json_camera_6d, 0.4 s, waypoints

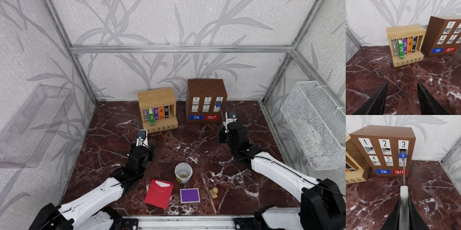R 255 63 870, 1 -38 92, 100 -4 -3, 16. L -122 126 830, 7 -50 87, 100 6 -4, 57. Camera 889, 0 -64 -77
{"right": {"position": [0.255, 0.063, 0.870], "rotation": [-0.047, -0.923, -0.383, 0.999, -0.040, -0.027], "gripper": 0.016}, "left": {"position": [-0.122, 0.126, 0.830], "rotation": [0.030, -0.866, -0.500, 0.997, 0.060, -0.044], "gripper": 0.057}}

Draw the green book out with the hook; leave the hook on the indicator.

{"right": {"position": [0.253, 0.048, 0.877], "rotation": [-0.044, -0.918, -0.394, 0.999, -0.039, -0.022], "gripper": 0.000}, "left": {"position": [-0.123, 0.126, 0.830], "rotation": [0.029, -0.866, -0.500, 0.997, 0.059, -0.045], "gripper": 0.057}}
